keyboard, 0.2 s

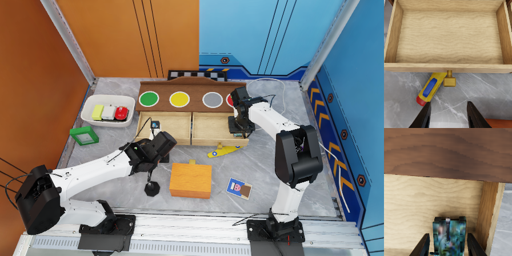R 182 827 515, -1 97 24, 100 0 4, 44. L -142 781 405, 1 77 64, 100 1 -2, 44. Camera 905, -1 84 54, 100 2 0

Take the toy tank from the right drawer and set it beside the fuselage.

R> a1 r1 w1
